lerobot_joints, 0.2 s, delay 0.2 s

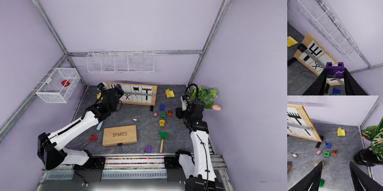R joints -12 51 50 -36 -16 -12, 295 -319 235, 81 11 -57, 14 -99 -1, 62. L joints -40 80 71 -5 -40 -57, 392 108 345, 98 0 -20, 15 -67 73, 38. Camera -120 -66 886, 63 0 -77, -1 -100 -1
{"right_j1.pos": -11.6, "right_j2.pos": 51.2, "right_j3.pos": 50.0, "right_j4.pos": -35.5, "right_j5.pos": -16.2, "right_j6.pos": -12.3, "right_grip.pos": 67, "left_j1.pos": -40.3, "left_j2.pos": 79.7, "left_j3.pos": 70.6, "left_j4.pos": -5.0, "left_j5.pos": -40.2, "left_j6.pos": -57.3, "left_grip.pos": 41}

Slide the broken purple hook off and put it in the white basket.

{"right_j1.pos": -11.6, "right_j2.pos": 51.2, "right_j3.pos": 50.0, "right_j4.pos": -35.5, "right_j5.pos": -16.2, "right_j6.pos": -12.3, "right_grip.pos": 67, "left_j1.pos": -30.1, "left_j2.pos": 72.2, "left_j3.pos": 72.1, "left_j4.pos": -16.2, "left_j5.pos": -29.6, "left_j6.pos": -49.8, "left_grip.pos": 37}
